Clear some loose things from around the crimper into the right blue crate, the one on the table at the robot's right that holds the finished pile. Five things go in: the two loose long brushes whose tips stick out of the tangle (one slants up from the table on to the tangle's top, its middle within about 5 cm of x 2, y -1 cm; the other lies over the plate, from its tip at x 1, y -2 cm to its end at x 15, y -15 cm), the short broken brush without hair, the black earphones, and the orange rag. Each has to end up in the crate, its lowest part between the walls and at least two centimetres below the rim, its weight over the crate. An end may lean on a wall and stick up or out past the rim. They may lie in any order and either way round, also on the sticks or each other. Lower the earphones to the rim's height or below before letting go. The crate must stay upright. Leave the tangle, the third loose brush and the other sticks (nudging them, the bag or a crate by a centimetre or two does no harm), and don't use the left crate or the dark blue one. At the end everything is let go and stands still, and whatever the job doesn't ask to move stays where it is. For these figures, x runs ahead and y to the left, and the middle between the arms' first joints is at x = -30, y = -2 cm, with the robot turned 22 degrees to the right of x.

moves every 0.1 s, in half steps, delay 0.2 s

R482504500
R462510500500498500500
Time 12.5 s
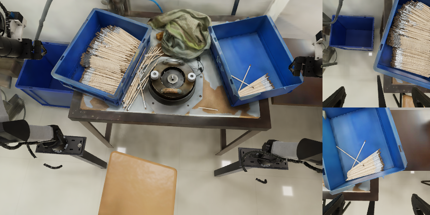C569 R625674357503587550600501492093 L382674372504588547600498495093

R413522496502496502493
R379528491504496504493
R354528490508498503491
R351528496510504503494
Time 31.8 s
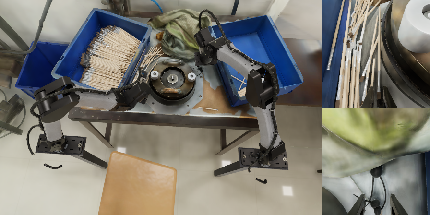C569 R547743404496594533599500510036 L478745371523569568592508461015

R498530504 L514516503497502494500
R498520502 L510518499496502496500
R496510502 L506520497494504499500
R496508502 L504520496494504501500
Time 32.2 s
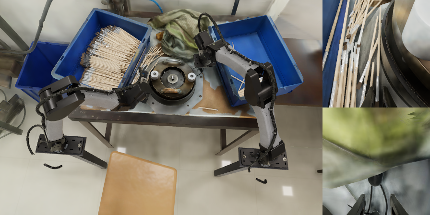C569 R547748405496594533599500510036 L480747373524567570592507462015

R498508500 L501520494492504503500
R498508500498498500493 L501520492492504503500
R498508500498498500493 L499520490492504503500
R498510500498498502488 L499520490492504503494
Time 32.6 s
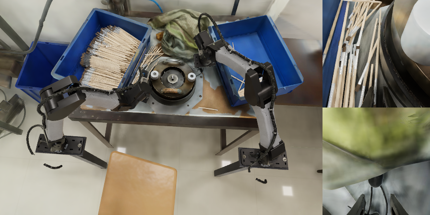C569 R547748405496594534599500510035 L480747374525566571592506462015

R496508498498498502492 L499520490492504503494
R496508498498498502488 L499518492492502503489
R496508496498498500492 L497512492494502505493
R498508496498498500490 L495510494
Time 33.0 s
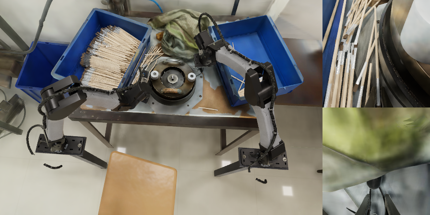C569 R548748406496594534600500510019 L481748374526567570592505461004

R497508494498498500494 L499510492
R497508494498498500489 L499508492
R497508494498500500489 L499506492
R499506494498500500490 L501490492
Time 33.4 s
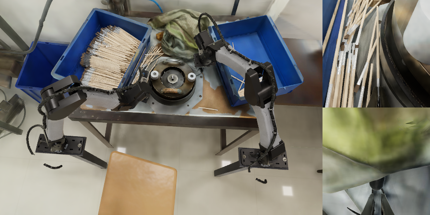C569 R547748406496594534599500511012 L480748374525567570592505462004

R499504494 L503470492
R499490492 L503434486
R499476492 L504398478
R501454488 L504390480
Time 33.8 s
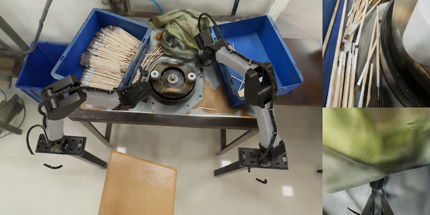C569 R547748406496594534599501511011 L480747373523569568592508461004

R503430486 L513388489505498491498
R506402481 L518412494509498487498
R508378481 L514436499509496487498
R507374487508502501490 L514444501509496487498
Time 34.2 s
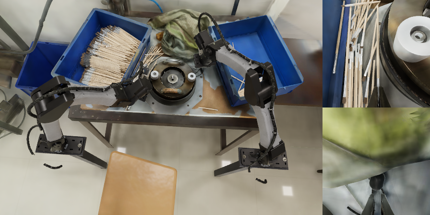C569 R548748404496595531599501511011 L479739371521573565591510459004

R505370491512502503490 L516442504511496485498
R504382500514502505490 L519440508512496483498
R502400502514502505490 L523438508512496481498
R501414506514502505490 L521442510512496483498
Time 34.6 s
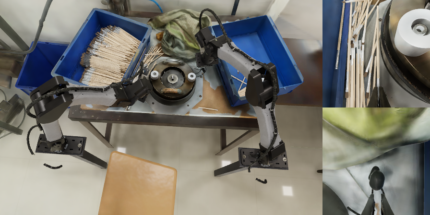C569 R549741401497596527599500511011 L478739370520574564590511459004

R499420506514502505490 L517454510511496485498
R499420508514502505490 L513470509507498491498
R497418510514502505490 L505490506
R497422510514502505490 L498500504
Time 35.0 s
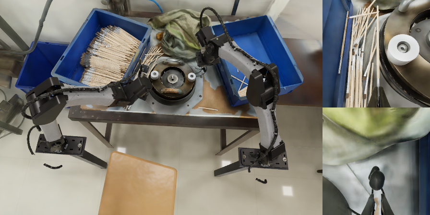C569 R549740401498596526599499511011 L481732370525570567592506460004

R499438508514502505490 L498504502
R500464504508502501490 L498504500
R502494500 L498504500
R502518500 L498506500
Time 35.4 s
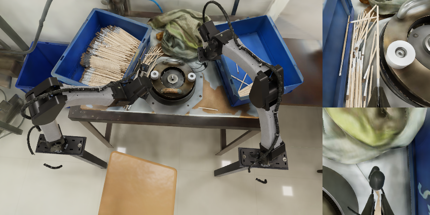C569 R549729402494594533599502511011 L481731371525569568592506461004

R502522498 L498506500
R502520500 L498506500
R502520500 L498504500
R502520500 L498504500
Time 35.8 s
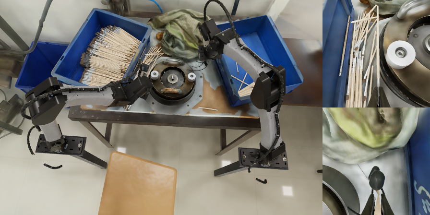C569 R549728402495594534599502511011 L481731371525569568592506461004

R500520500 L498504500
R500516500 L498504500
R500510500 L498504500
L500504498
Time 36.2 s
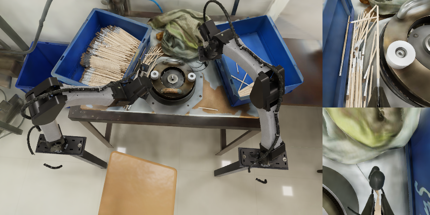C569 R549729402496594533599501511011 L481731371525569568592506461004

L500504498
L500504498
L498504500
L500504500
L500504500
hold
R500482496 L499488494
R499466492 L497472490500502500498
R498420480 L499432484
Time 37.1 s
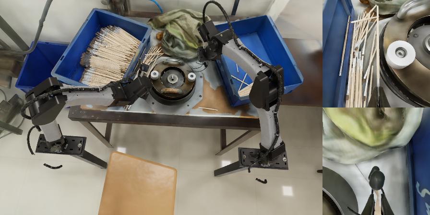C569 R549730402496594533599501511011 L481731371524569568592506461004

R497376470 L502394476502504496498
R512354473 L537384483503510492498
R535358471502502500490 L564400494503514490498
R587400484498506498490 L602452513501518494498
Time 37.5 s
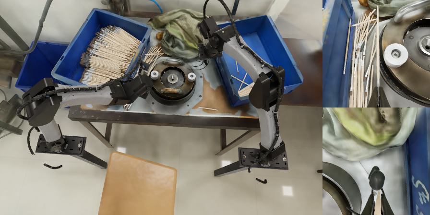C569 R548721401495594533599501511011 L482724369525569567591506459004

R627432500496508496490 L628498520500524500498
R663456523496512498490 L649528524498528504498
R674468536498510500490 L653530524498530502498
R662474537498504502490 L634512520500528498498
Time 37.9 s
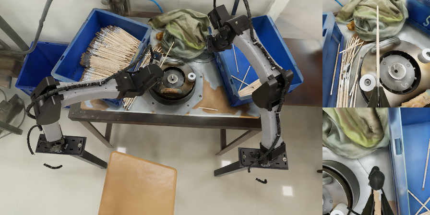C569 R562708403498594534600501505011 L502714374535565567588501453004

R650474536500500502490 L614502513500524496498
R640478539502498504490 L577502503500520500498
R639488545506498503490 L552506497498516502498
R622534541500498504490 L525512490498512504498
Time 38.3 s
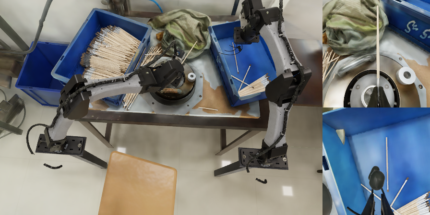C569 R590705411501594535600500496011 L522714379544563564583499444004

R604572534494498505490 L515512489498510504498
R561606526494496505490 L509510487498508504498
R530628521496496504490 L509510489498506502498
R510628517503496506490 L509508489498506502498
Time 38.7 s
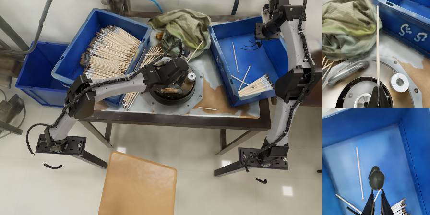C569 R609711416503594534600500491011 L524714379545563563582500442004

R502602526511498505490 L509508489498506502498
R499566534518498504490 L509508491
R500544538520498504490 L505504493
R499532530518498504490 L504502498
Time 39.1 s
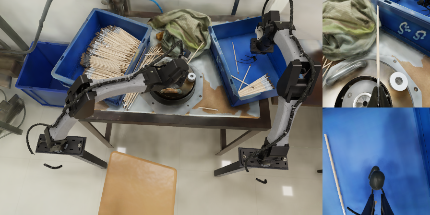C569 R612735414503597525600499491011 L525715379545564562581500441004

R498526524513498505490
R498512518511498505490
R498500516509496505490
R499502508505496506520
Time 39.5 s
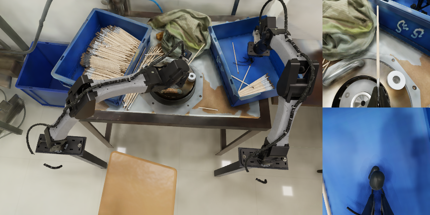C569 R612742417503595531600500491011 L525716378546564561580500440004

R498500504502496504520
R498502500500498504516
hold
hold
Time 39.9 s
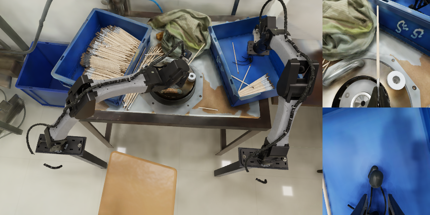C569 R612741418502594534600501491030 L525716378546564561580500440004

hold
hold
hold
hold
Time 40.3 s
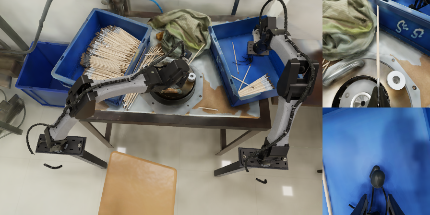C569 R612742418501594534600502492030 L525716378546564561580500440004

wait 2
R498482500500502502500
R496464498498504504500
R489416495497508508500
R482368498497514514500
R473340494498520518500
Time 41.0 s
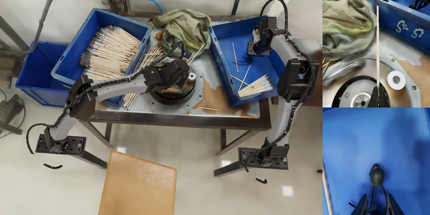C569 R611740417500595532600503491030 L525716378546564561580500440004

R464344477492522521500
R429376450486524525500
R397410431481528530500
R355462415471528533500
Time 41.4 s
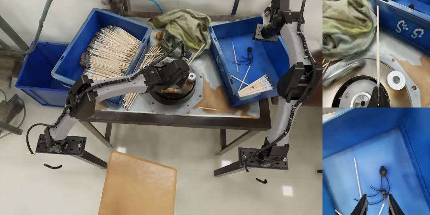C569 R609713422496592540598511484030 L525716378546564561580500440004

R331472413471530533500
R328470418479532532500
R334464423487536531500
R340462425491538531505
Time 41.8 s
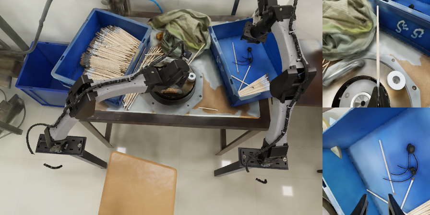C569 R588709413487595529594522472030 L525716378546564561580500440004

R339458437497540530505
R338460447501540532500
R341464449499540532500
R364480464501536528500
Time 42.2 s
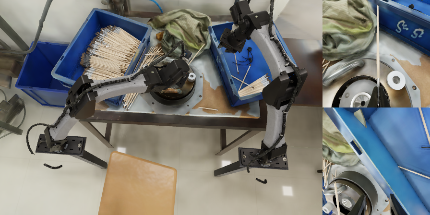C569 R558708399478595523585531457034 L525716378546564561580500440004

R386490479502532524500
R426510499504526518500
R453524514503518512500
R474526525505514508500
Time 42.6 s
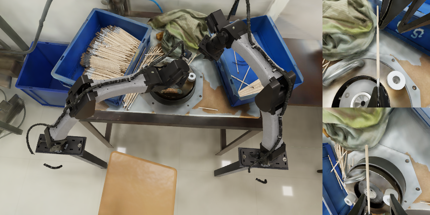C569 R539710393471593523577537448034 L525716378546564561580500440004

R480524524504508504500
R485522515504506502500
R489518509
R492512505
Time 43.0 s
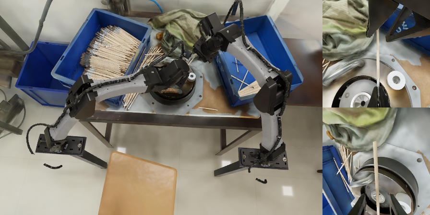C569 R535713395468591526572541444034 L525716378546564561580500440004

R495504507
R496504504502504498466
R498504502500502498466
R500506502500502498487
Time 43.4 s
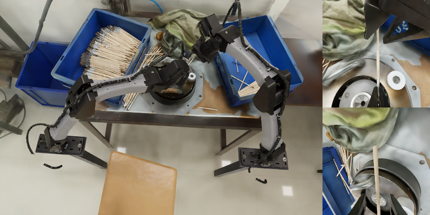C569 R535714396468591527571542444014 L525716378546564561580500440004

R498502504
R498500504
R498500504
R498498504
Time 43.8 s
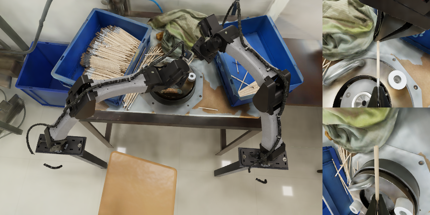C569 R535715396469591527573541445004 L525716378545565561580502439003

R498498504 L502496500
R500496504 L502494500
R500496504 L502494500
R500494504 L502494500
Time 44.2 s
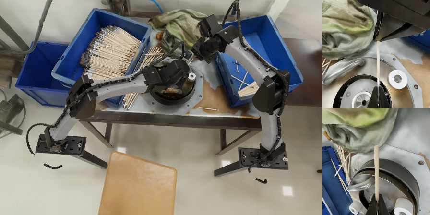C569 R535715396469591526573541444004 L525717378545565561580502439003

R501494506 L502494500
R499494506 L502494500
R499494506 L502494502
R499494506 L502494502
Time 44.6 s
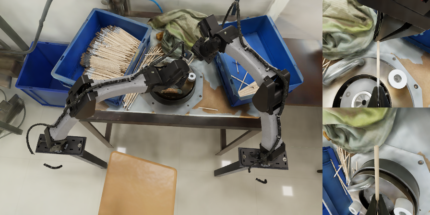C569 R535715396469592526572540444004 L525717378545565561579502439003

R499494506 L502494502
R498494504 L502494502
R496494504 L502496500
R496494504 L502494500
R496494504 L502494500
R496494504 L502494500
R496496504 L502496500
R496496502 L502496500
R496496502 L502496500
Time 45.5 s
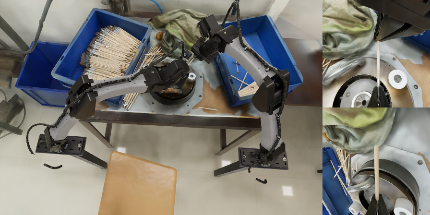C569 R535715396470592527572540443004 L525716378545565561580502440004

R496496502 L502496500
R496496504 L502496500
R496496502 L502496500
R496496502 L502496500
R496496502 L502496500
R496496502
R496496502 L502496500
R498496502 L502496500500500498540
L502498500500500498540
R500500496 L502502496500504502528
R506508481495488492498 L493512493499508512500
R508510481495488490498 L493512491499508512500
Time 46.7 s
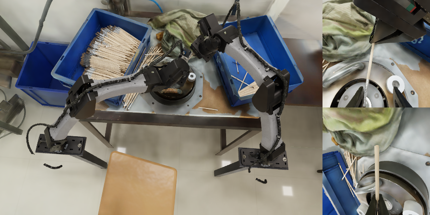C569 R534714399468589531567545441004 L526714379547562564582497443043

R508510481495488490498 L491512493499508512500
R508508483495490492498 L491512493499506512500
R516502495495492492498 L489512495499504512500
R522494504495494494498 L490510497501502510500
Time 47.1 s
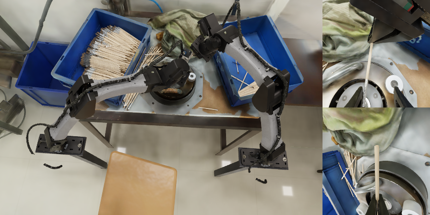C569 R534714398468590530568544442004 L527715379548562562581497441044

R537476527496496496498 L492506501501500506500
R556472545496498496498 L494502501
R605480548493498495498 L488498517502496502500
R646492535489496491498 L483494534504492500500
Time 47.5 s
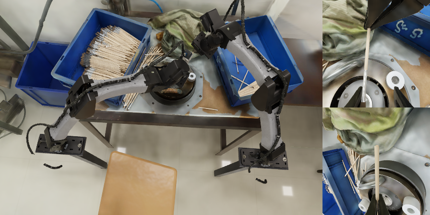C569 R535708401466589532570546445004 L526716378547564561579500439044

R674510514485494487498 L463484578506484501500
R679508507485490489498 L447478615510478501500
R675506500489486491498 L430468657514470501500
R670498494493484493498 L424470676516466501500
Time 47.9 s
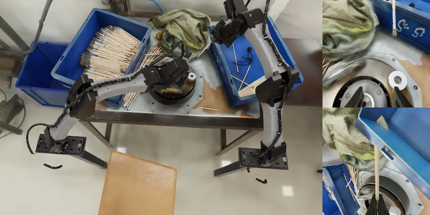C569 R558704411469590531569544443004 L524716380545565562580501440044

R658512493495484492498 L426484674514466505500
R648526494493482493498 L427506666511468509500
R608574492483484494498 L430532657513468509500
R573622489470484497498 L428548651515466507500
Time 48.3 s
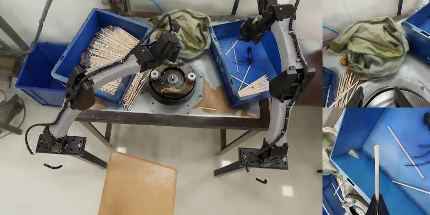C569 R588706414473592528572539442004 L513705407537557573589502454044

R535656489470488499498 L440588628511472507500
R513664485472490501498 L456614611509478505500
R503634486484492501498 L474626583504486504500
R498600502 L486622562504490502500
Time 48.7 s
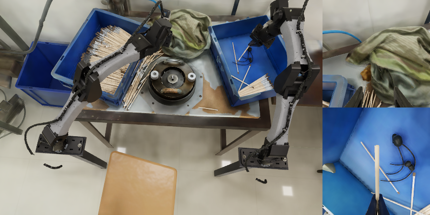C569 R601725412474596514575529441004 L502714430522554581595508468044

R497576508 L494586545506492499500
R497562506 L495558537508492497500
R496538504 L495534531508492497500
R498526500 L492520527506492497500
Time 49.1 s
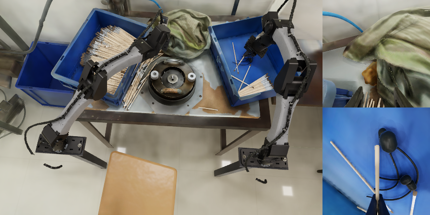C569 R601737413474596513577529443004 L501729435519556581595511470044

R497520492496500502520 L490512525506492497500
R497522486494500503520 L490514523506494497500
R497522484492500503514 L488520521504494498500
R496520482492500503500 L488522521504494498500
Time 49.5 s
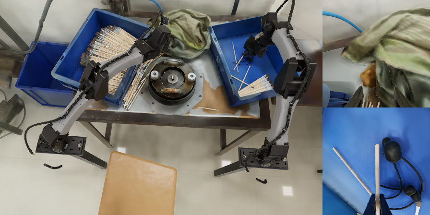C569 R601738415474595516577530444015 L502729436519555581595510470044

R497512488 L488524517502494500500
R499510490 L489524511
R499504494 L494512505
R500504496
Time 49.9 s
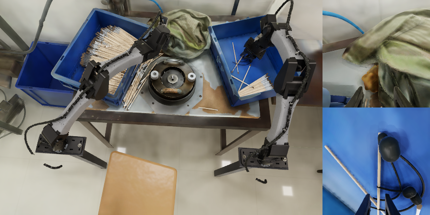C569 R601740413473595514577530443022 L500731438518553583596510472044

L504492500
L502494498
L502496498
L502496498
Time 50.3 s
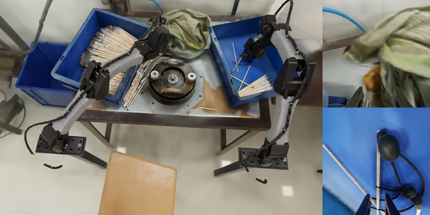C569 R601741413473595513577530443022 L500732439517553583596511473044

L502496498
L502496498
L502496498
L502496498
L502496498
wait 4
R500484498502494498500
R498466496504486498500
R495422490506470495500
R491386485507454493500
R483362473515442489500
R480364454519434486500
R468392421512428483500
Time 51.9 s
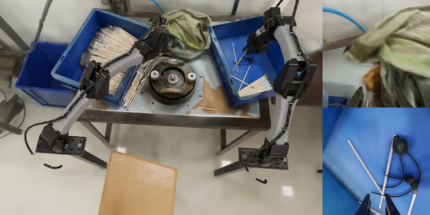C569 R601728415473595517583532455022 L500732439517553583596511473044

R455390406514422481500 L500496500
R442398395514416481500 L502496500
R435420384510414481500
R430460370504414480505 L500496500
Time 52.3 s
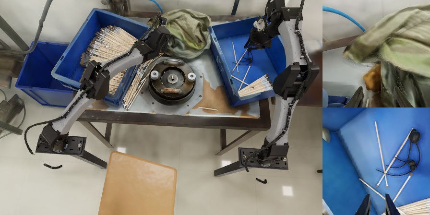C569 R594712405473595514596528492022 L500733439517554583596511473044

R429488364500416480505 L500496502
R429496366506416481505 L500496502
R428490378517418484500 L502496500
R429488384523418488500 L502496500
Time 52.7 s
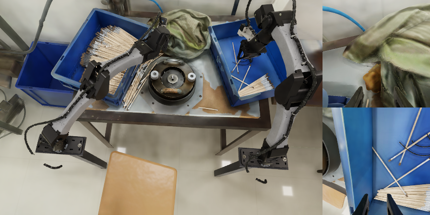C569 R581710383477597500592522531028 L500733439517554583596511473044

R427486390527418489500
R430492392527420489500
R432498396525420490500
R439516407523422490506
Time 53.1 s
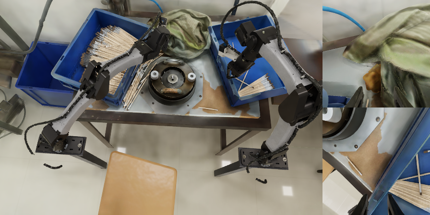C569 R568711362483599497572514568029 L500733439517554583596511473044

R448530418523424492506
R463570443519440492500
R472602462520452496500
R483610490518466498500
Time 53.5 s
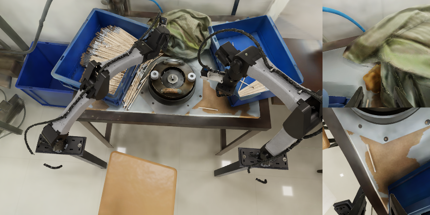C569 R559718345489599497540507591034 L500732439517553583596511473044

R487604507518472502500
R484568524519478506500
R484552522516482504500
R489528515512488503500
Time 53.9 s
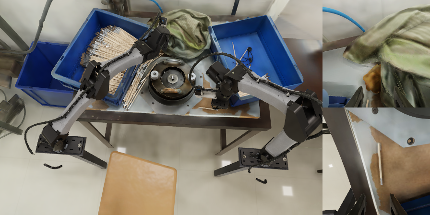C569 R558734342492600498528504596034 L500732439517553583596511473044

R493512507510492501500
R498504502506494499500
R502504496504494498500
R503504494
